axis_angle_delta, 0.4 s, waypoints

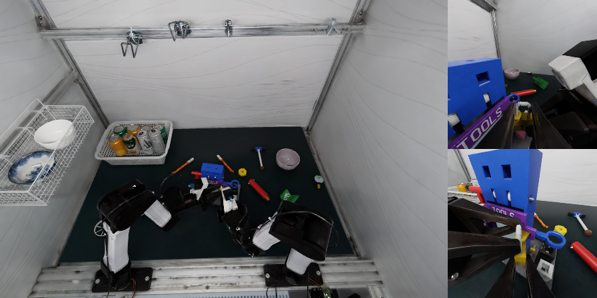R 269 -62 93, 93 30 -22, 31 -95 0, 14. L 283 -46 136, 32 -94 8, -94 -33 -3, 24. Camera -138 -58 879, 65 -1 -76, -2 -100 -1

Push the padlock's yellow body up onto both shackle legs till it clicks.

right position: -0.1 0.1 -0.4; rotation: -0.68 0.38 0.63 1.4; gripper: 0.9
left position: 0.0 0.0 0.4; rotation: -0.21 0.53 -0.82 0.3; gripper: 3.9
